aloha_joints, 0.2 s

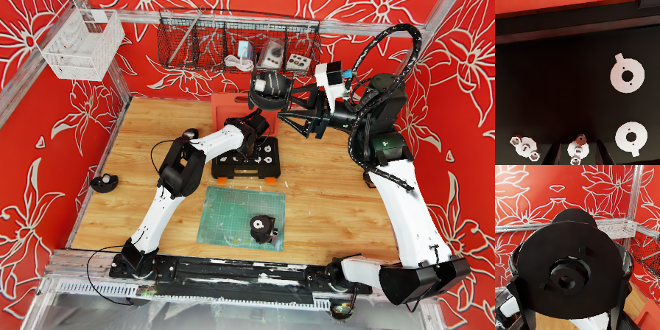R joints 16 72 84 -10 -65 2, 261 -76 493, 17 99 1, 99 -17 -1, 59. L joints -37 139 115 -51 -9 -32, 439 9 25, 30 -2 -96, -6 -100 1, 27. Camera -153 -9 897, 54 1 -84, 6 -100 2
[-0.653, 2.427, 2.008, -0.889, -0.166, -0.553, 0.28, 0.274, 1.265, 1.471, -0.179, -1.143, 0.040, 0.61]

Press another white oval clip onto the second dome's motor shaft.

[-0.656, 2.446, 2.007, -0.883, -0.162, -0.541, 0.30, 0.274, 1.265, 1.471, -0.179, -1.143, 0.040, 0.49]
